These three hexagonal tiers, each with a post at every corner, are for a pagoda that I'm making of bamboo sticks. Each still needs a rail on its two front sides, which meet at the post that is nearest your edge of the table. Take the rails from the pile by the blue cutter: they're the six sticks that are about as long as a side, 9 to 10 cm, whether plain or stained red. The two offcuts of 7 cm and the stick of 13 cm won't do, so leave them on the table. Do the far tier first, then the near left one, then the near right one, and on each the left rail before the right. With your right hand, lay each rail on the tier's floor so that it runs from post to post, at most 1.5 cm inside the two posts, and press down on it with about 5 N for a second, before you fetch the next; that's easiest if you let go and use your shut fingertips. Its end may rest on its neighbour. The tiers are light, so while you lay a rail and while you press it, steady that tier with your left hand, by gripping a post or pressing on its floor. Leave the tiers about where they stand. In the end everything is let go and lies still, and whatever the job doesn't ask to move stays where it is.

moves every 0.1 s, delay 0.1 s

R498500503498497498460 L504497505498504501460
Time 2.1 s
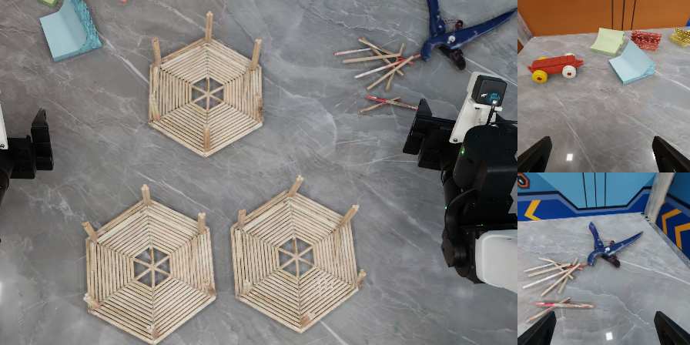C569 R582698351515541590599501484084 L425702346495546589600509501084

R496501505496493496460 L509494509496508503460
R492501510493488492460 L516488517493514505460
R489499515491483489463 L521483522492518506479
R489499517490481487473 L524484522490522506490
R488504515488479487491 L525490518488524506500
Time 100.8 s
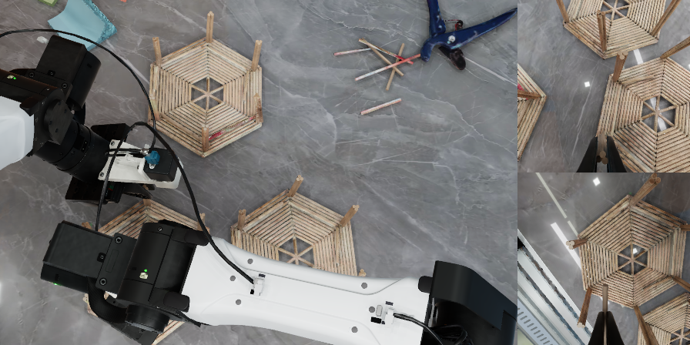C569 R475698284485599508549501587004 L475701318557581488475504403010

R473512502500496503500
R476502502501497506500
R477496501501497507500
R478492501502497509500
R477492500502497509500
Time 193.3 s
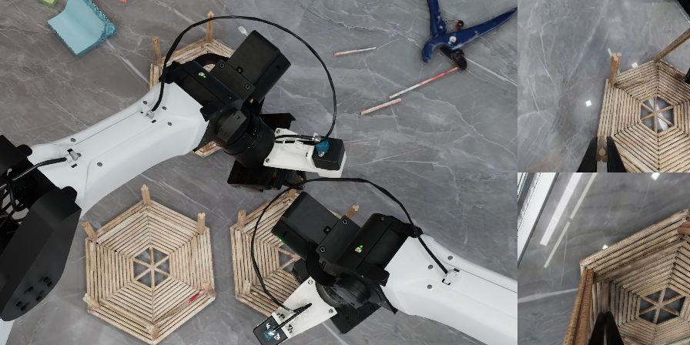C569 R531715286494600499443498582004 L526701322562576481466504406010

R503510497496500496500
R502507498497500498500
R501505499
R500503499
R500503499
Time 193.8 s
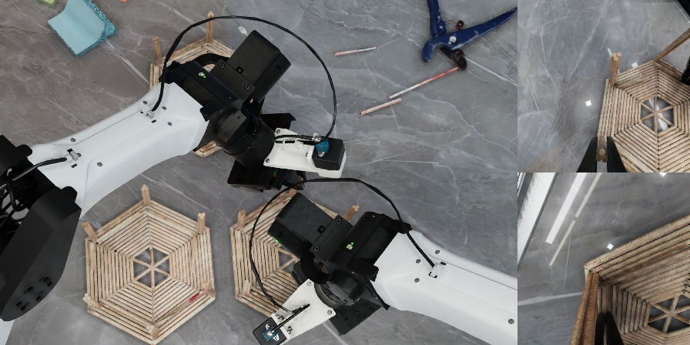C569 R532717286496600497443500582004 L526701322562576481466504406010

R501503499498500499514
R500503499499500499510
R500503499
hold
hold
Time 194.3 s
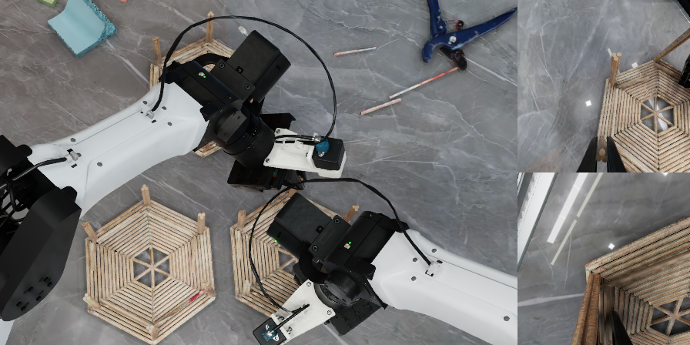C569 R532717285497600496443502582014 L526701322562576481466504406010

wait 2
R497493502502500503500
R495486504503500505500
R494484505504500506500
R494483505504499506500
R498489501502499503500
R500494499
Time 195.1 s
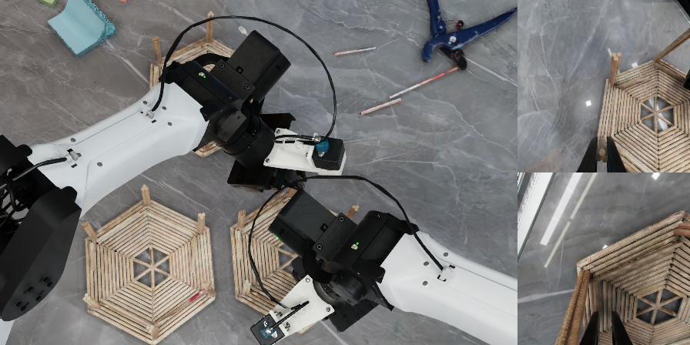C569 R530713287492600500443495582014 L526701322562576481466504406010

R501496498
R501496499
R501496499
R501496499
R501497499
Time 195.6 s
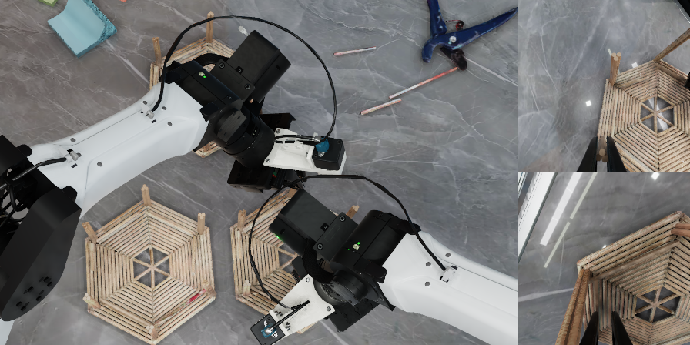C569 R530713287493600500443496582014 L526701322562576481466504406010

R500498499
R501502499499500500500
R502506498498499498500
R503509497497500497486
R504511496496500496486
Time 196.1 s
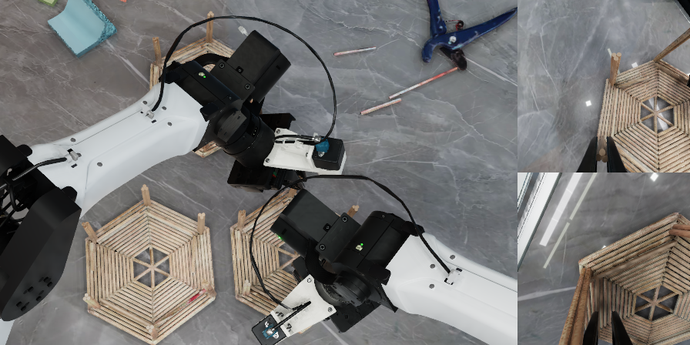C569 R530713287492600500443496582002 L526701322562576481466504406010

R505512496496500495500
R505511496497500496500
R505510496497500496500
R505508497498500497500
R505508497498500497500
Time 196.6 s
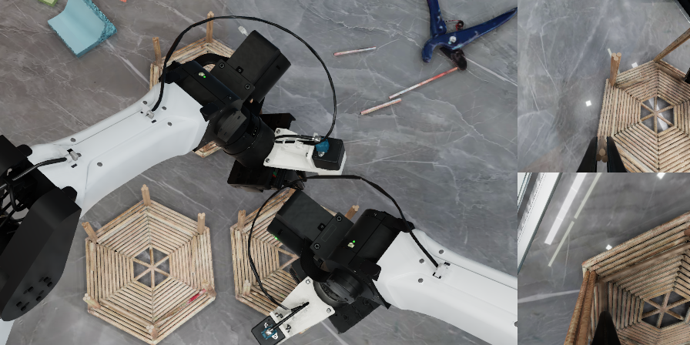C569 R531715286495600497443500582000 L526701322562576481466504406010

R504507497498500497500
R504507497498500497500
R504506497498500497500
R504506498
R505506498
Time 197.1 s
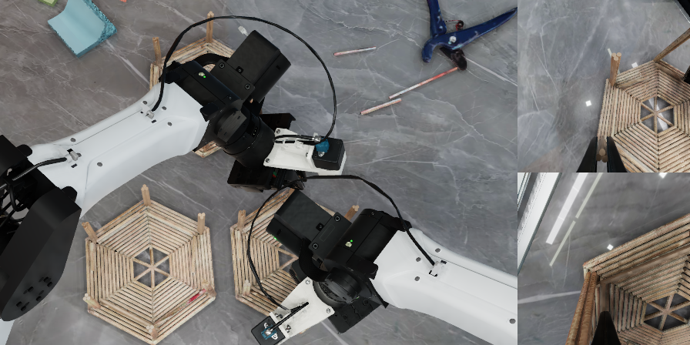C569 R531715286496600497443500582000 L526701322562576481466504406010

R505506497498500497500
R505506497
R505506497
R505506497
R505506497
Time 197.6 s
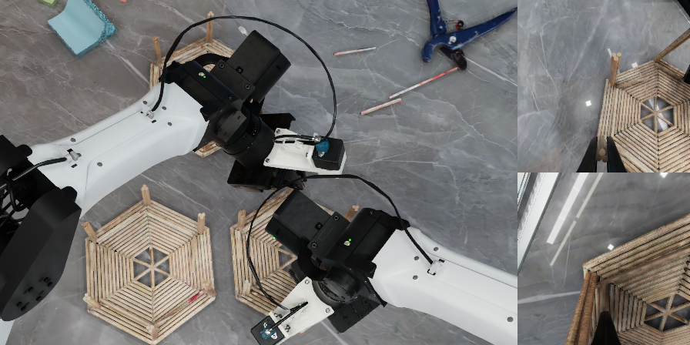C569 R531716286496600496443501582000 L526701322562576481466504406010

R505506497
R505505497
R505505497
R505505497
R505505497
R505505497
R505505497
R505505497
R505505497
R505505497
R505505497
R501499499501500501500 L500499500500500500490
R498492502504500504500
R496486504506500506500
R494481506508500508500
R495469505506500507500
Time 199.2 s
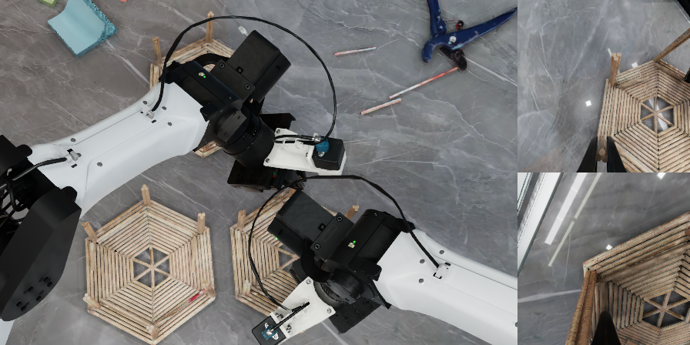C569 R530713286493600499443496582000 L526701322562576481466504406010

R497460503504500504500
R498452502503500503500
R499448501
R504455498
R512459497499503499500 L497494501500500500525
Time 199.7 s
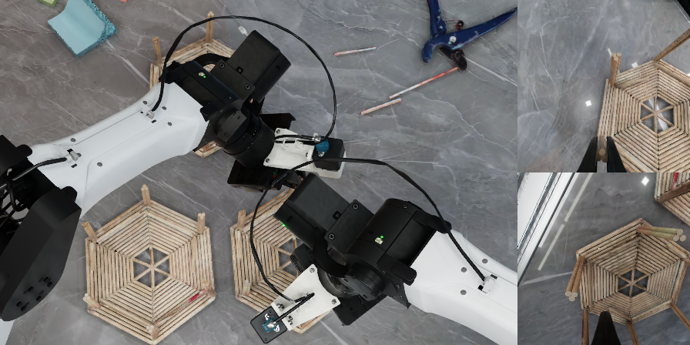C569 R528697288487599504443490582000 L526701322562576481466504406010

R519461497498507498500 L494488502500500500525
R530469499498514498500 L490479504500500500519
R538478500498519498500 L489470507
R544489501497522498500 L485464515503498497517
R544495503497524498500 L481462520504495496517
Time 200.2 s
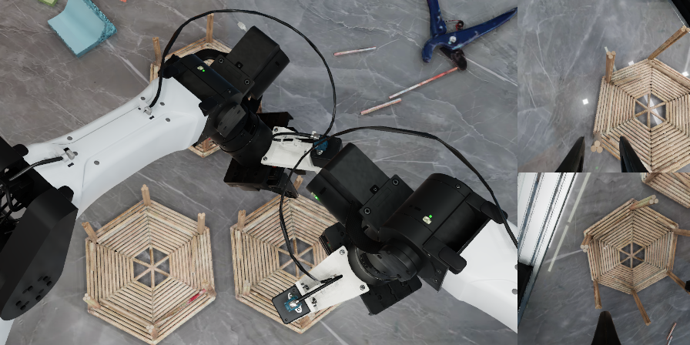C569 R538687290491600503457493590000 L523698322560577479466501406041

R542499505497524498500 L480463522504494495508
R540500507497524498500 L482465523505494494500
R538499511498524498500 L486471519505496495500
R537499514499524498500 L490475515504497495500
R536499517499524497500 L495478509504498496500
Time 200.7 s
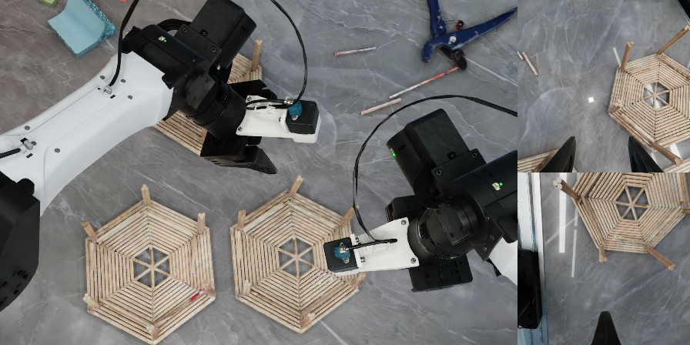C569 R555688296494600501490498599000 L516692330563576486474504404049

R534498521499524497500 L498480505503499496500
R531496525500523497540 L499480503503500496500
R527493526501520497540 L500481503503500496500
R522493522502516497540 L500482503503500496500
R518493519502514497521 L500481504503500496500
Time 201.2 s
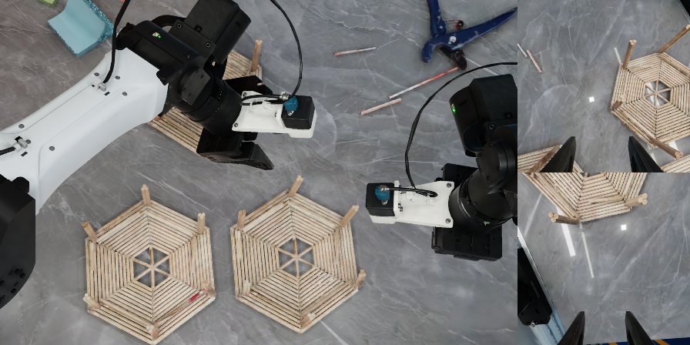C569 R568688305497600497520503598052 L516690330563576487474505404049

R515494516503512497513 L500483504503500496500
R513493515503511497500 L500488503502500497500
R512494514503510498500 L500496500
R511494513503509498500
R509494510503507498500 L501503499
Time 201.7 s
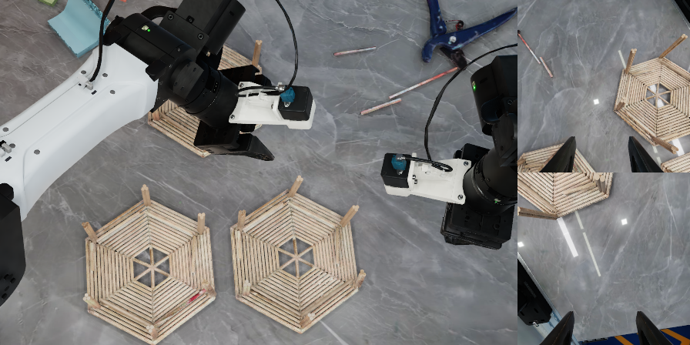C569 R571688309498600497530504595060 L515686331566575489475509404049

R508494510503506498500 L501503499
R508494511503506498500 L501503500
R509494512503507498500 L500503500
R508495510503506498500 L500503500
R506494508503505498500 L500503500
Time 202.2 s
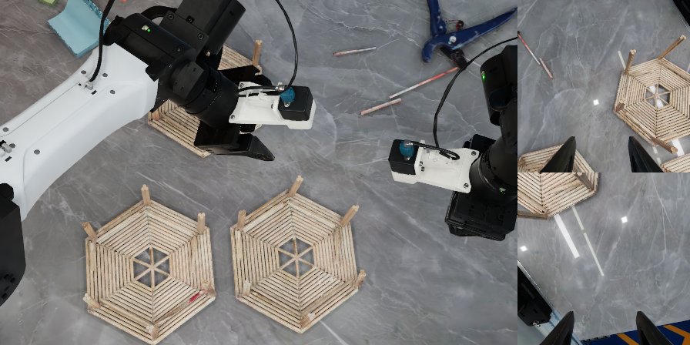C569 R573688311498600497535504594060 L516686331566574489474508404049

R505494506503503498500 L500503500
R504494506503503498500 L500503500
R504495505503503498500 L500503500
R504495505503503498500 L500503500
R503496504503502498500 L500503500
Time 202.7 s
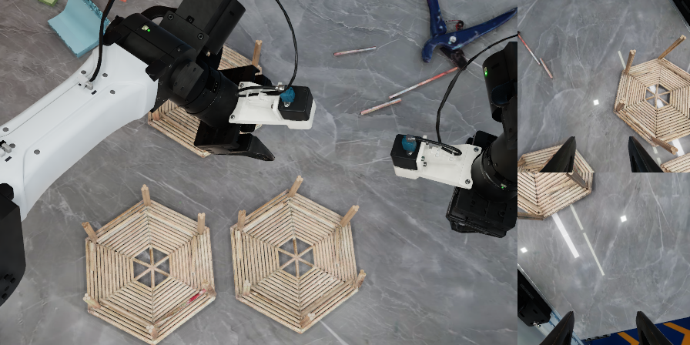C569 R574687312499600498537503593060 L516686331566574489474509404049

R502497503 L500503500
R501498502 L500503500
R501498502 L500503500
R500498502 L500503499
R500498502 L500503500
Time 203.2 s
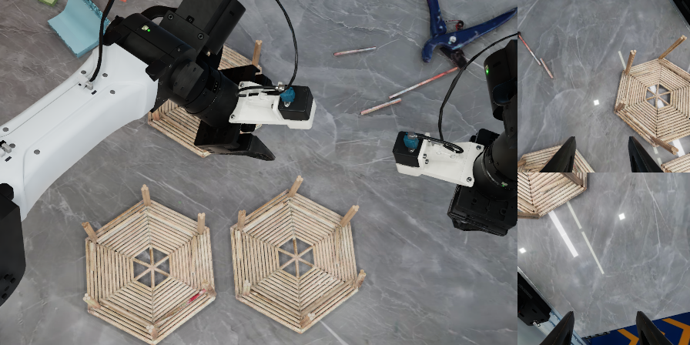C569 R575687313501600499538501593060 L516686331566574489474509404049

R500498501 L500503500
L500503499
L500503499
L500503499
L500502499
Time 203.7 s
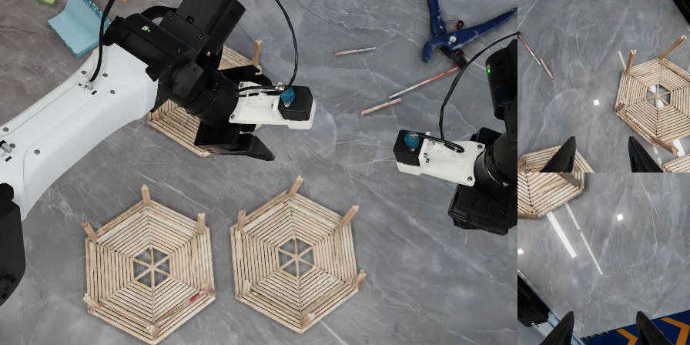C569 R575686313500600500538500593060 L516686331566574489474509404049

hold
hold
hold
hold
hold
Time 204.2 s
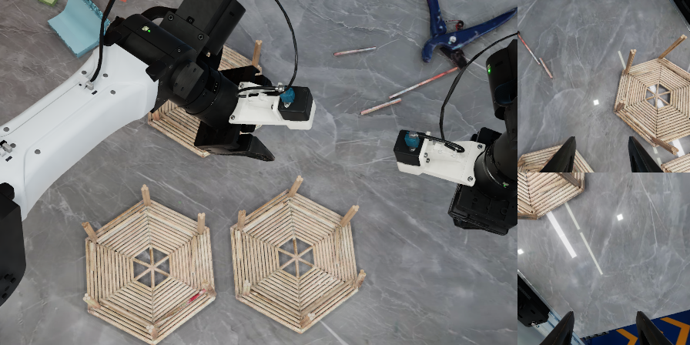C569 R575686313500600500538500593060 L516686331566574489474508404049

hold
hold
hold
hold
hold
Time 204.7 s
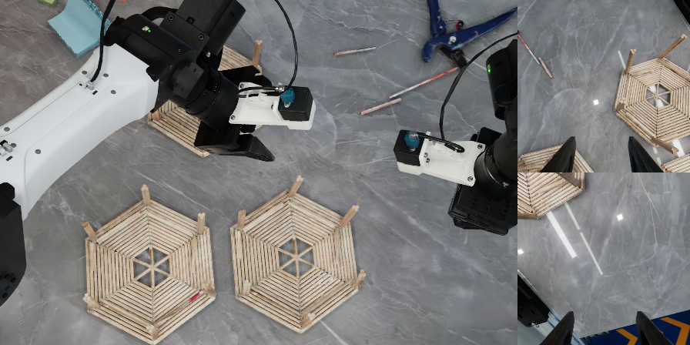C569 R575686313500600500538500593060 L516686331566574489474508404049

done
